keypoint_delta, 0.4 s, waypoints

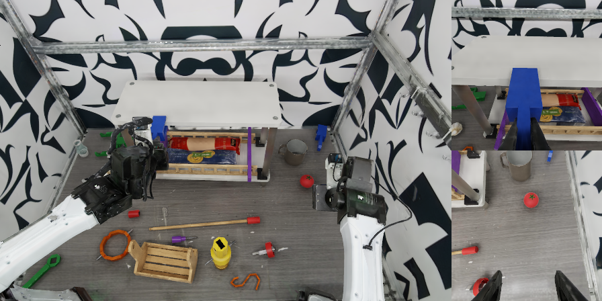R 277 666 382, 5 82 57, 100 -1 -7, 57. L -196 544 483, 3 25 97, 100 -2 -2, 12. Camera 889, 0 77 63, 100 1 0

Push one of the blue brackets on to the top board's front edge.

R500500500496500500504500500 L503493531490502500513501500
